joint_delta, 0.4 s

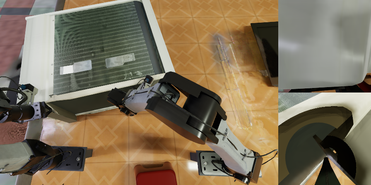R joints 61 143 81 -26 51 91, 310 -18 248, 69 -36 -63, -49 -87 -4, 0. L joints 45 90 25 -14 12 30, 182 442 285, 27 -1 -96, 22 -97 7, 54. Camera 54 0 887, 36 2 -93, 3 -100 -1

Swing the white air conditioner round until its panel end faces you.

R472507488489553502500 L493503481468519498460
